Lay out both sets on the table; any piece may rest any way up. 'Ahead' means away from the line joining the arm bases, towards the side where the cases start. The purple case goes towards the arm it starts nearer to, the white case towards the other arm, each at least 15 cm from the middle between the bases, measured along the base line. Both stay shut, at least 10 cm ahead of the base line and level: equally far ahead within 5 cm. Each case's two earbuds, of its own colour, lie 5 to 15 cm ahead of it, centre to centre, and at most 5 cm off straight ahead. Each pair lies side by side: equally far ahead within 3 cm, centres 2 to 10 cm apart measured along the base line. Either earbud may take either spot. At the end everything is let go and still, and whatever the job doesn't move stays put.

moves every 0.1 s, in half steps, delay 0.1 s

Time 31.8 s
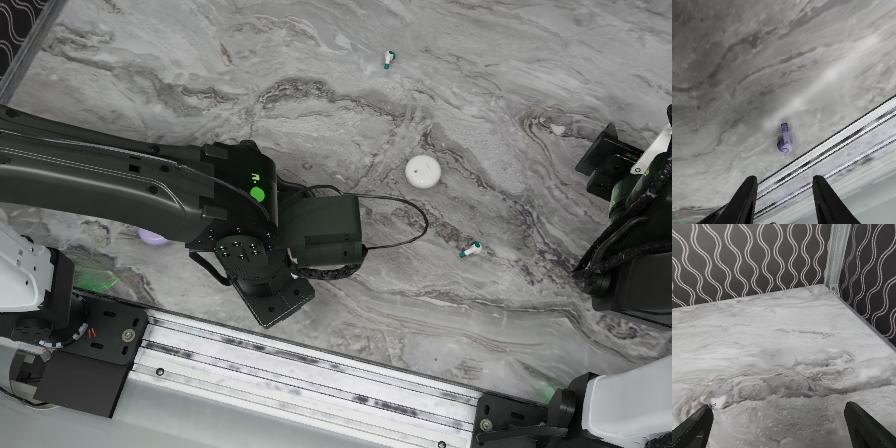C566 R596658345538532586590508457091 L479669296499600500559500419038

hold
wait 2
L500518498
L499534496
L499546494
L495548495
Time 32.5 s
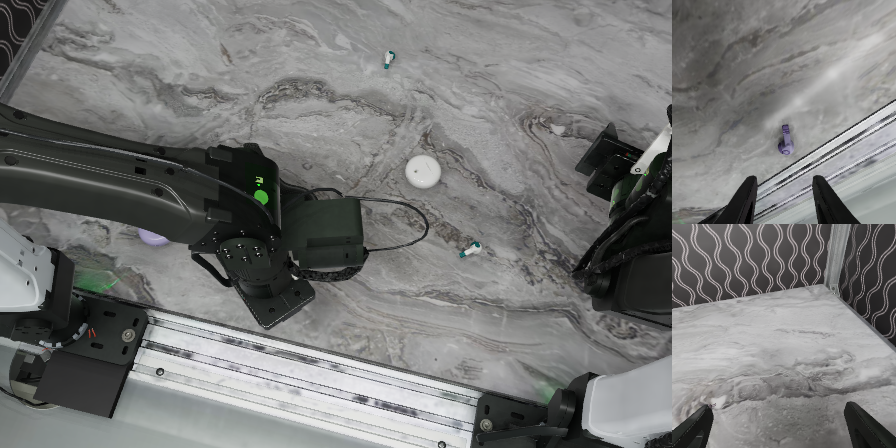C566 R596658345538532586590508457091 L479671296499600500559501419038

L495534497
L500528498
L498526499
L495530497
L491532498
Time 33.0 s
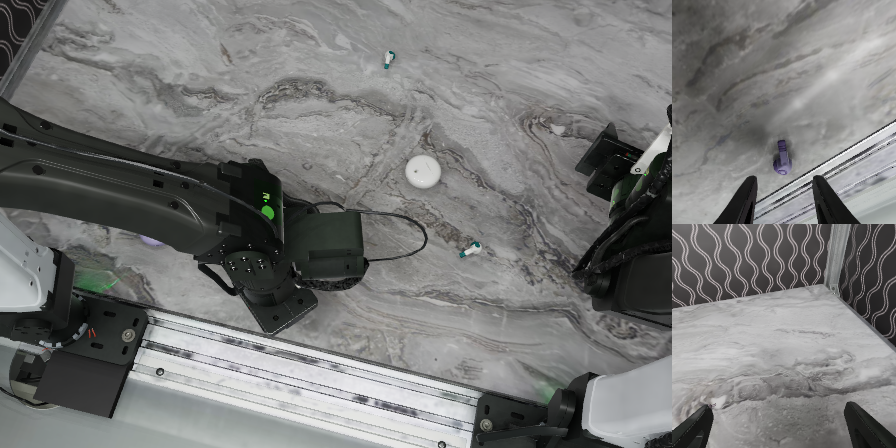C566 R596658345538532586590508457091 L480675295499600500559501419038

L494532499
L494528499
L494520499
L492516500
L492512500500500500492
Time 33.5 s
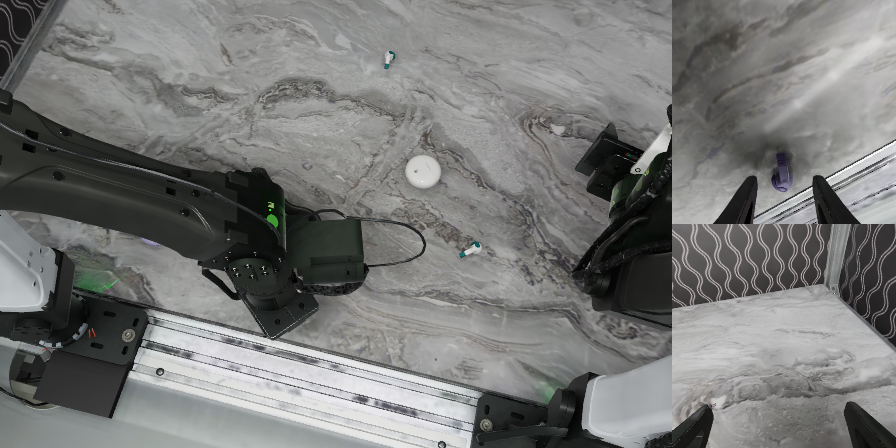C566 R596658345538532586590508457091 L480679295499600500559501419038

L489514498500500502492
L489512498500500502489
L487512499500500502493
L489512498500500502490
L494508499500500500493
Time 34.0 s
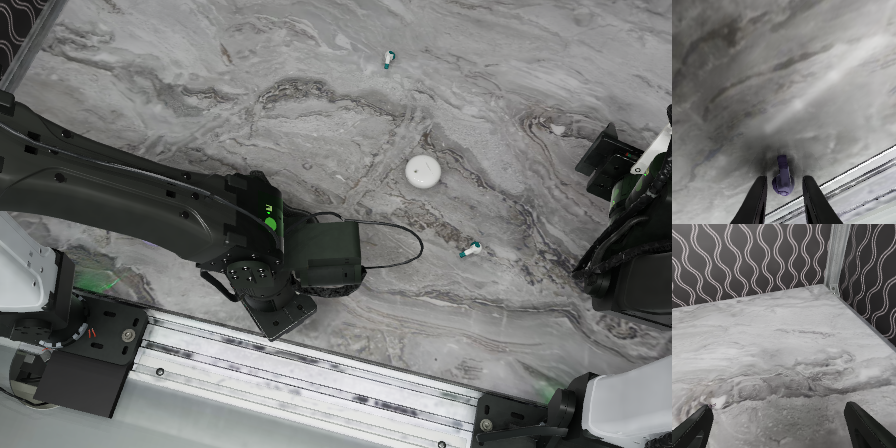C566 R596658345538532586590508457091 L479680295499600500559501419023

L500502500500500500488
L502502500500500500491
L502500500500500500494
L502500500500500500495
L502500500500500500495
L502500500500500500504
L499468504500498500500
L496438509
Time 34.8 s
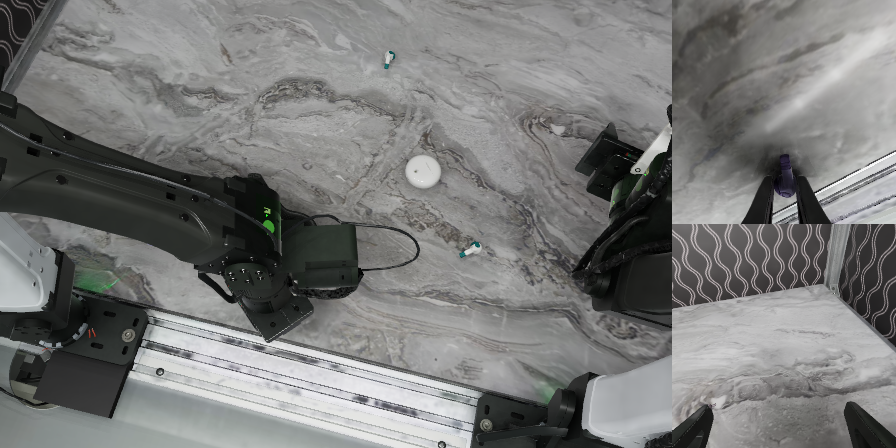C566 R596658345538532586590508457091 L478681295498600501559502419015

L485424532500490498500
L476420553499486496500
L462432565500484498500
L453454569498486500500
L453468569498490500500
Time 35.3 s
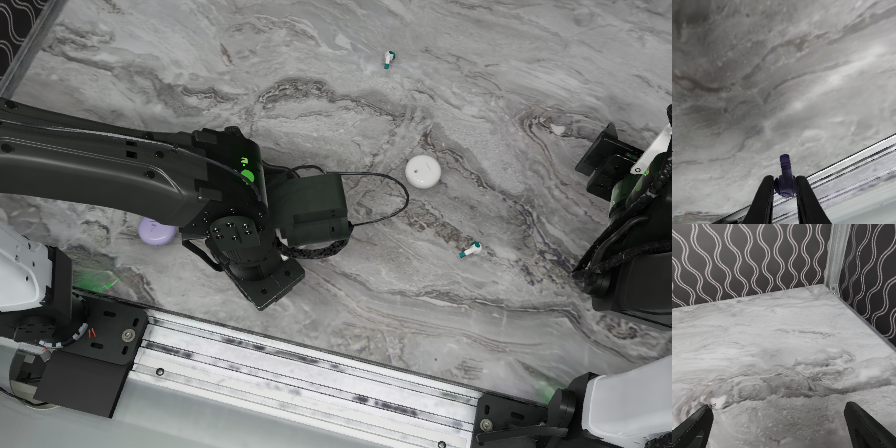C566 R596658345538532586590508457091 L475671302498600501567501425015

L453476571500490498500
L451484569500492498500
L447488568500492498500
L448490566498492500500
L449490568498492499500
